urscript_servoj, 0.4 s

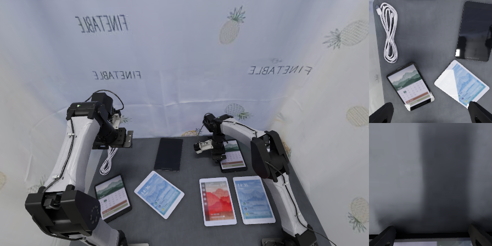R joints 27 139 115 -65 1 -67, 419 -96 13, 1 1 -100, 100 6 1, 91. L joints 2 94 103 -85 2 2, 328 320 249, 23 0 -97, -1 -100 0, 92. Camera -76 54 812, 67 0 -74, -3 -100 -3
servoj([0.4704, 2.4190, 2.0125, -1.1430, 0.0110, -1.1680]) # right
rq_move(3) # right
servoj([0.0397, 1.6349, 1.7890, -1.4847, 0.0289, 0.0409]) # left
rq_move(0) # left

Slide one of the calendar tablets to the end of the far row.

servoj([0.4082, 2.3958, 1.9668, -1.1351, 0.0147, -1.2074]) # right
rq_move(0) # right
